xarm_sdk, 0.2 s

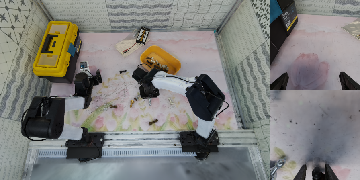R 241 -46 17, -1 0 -100, 10 -99 0, 30. L 378 293 76, 89 7 -44, 8 -100 0, 84. Camera -36 24 838, 36 1 -93, -1 -100 -2
right.set_servo_cartesian([241.4, -45.8, 16.8, 179.8, 0.4, 6.0])
right.set_gripper_position(301)
left.set_servo_cartesian([377.6, 292.7, 75.6, 180.0, -63.7, 4.7])
left.set_gripper_position(849)

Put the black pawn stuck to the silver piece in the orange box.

right.set_servo_cartesian([242.4, -45.8, 15.2, 179.7, 0.5, 5.9])
right.set_gripper_position(303)
left.set_servo_cartesian([377.7, 292.7, 75.7, 180.0, -63.7, 4.7])
